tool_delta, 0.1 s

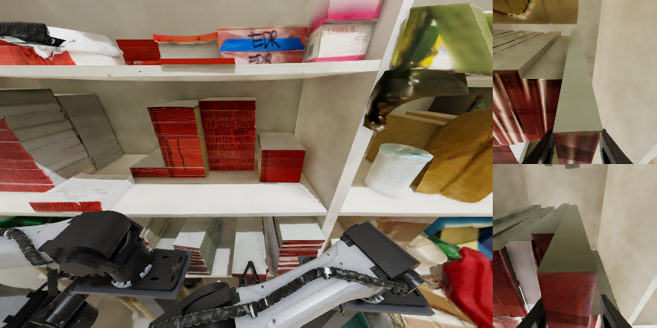R 14 525 224, 6 0 100, 0 -100 0, 49. L -431 478 287, 12 0 99, -2 -100 0, 45. Camera 763, 0 49 87, 100 0 0

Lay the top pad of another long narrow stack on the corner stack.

R502498502500503501499 L504500501500502502490
